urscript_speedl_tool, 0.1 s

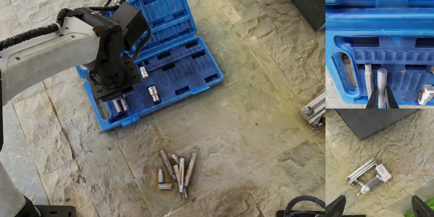R 485 394 268, 3 87 48, 100 -1 -5, 94. L -125 672 289, 0 100 -2, 91 1 40, 11. Camera 716, -4 94 35, 100 4 0

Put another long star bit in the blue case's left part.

speedl(in_tool([0.000, 0.000, 0.000, 0.00, 0.00, 0.00]), a=5) # right
rq_move(0) # right
speedl(in_tool([0.002, 0.002, 0.006, 0.00, 0.00, 0.00]), a=5) # left
rq_move(255) # left
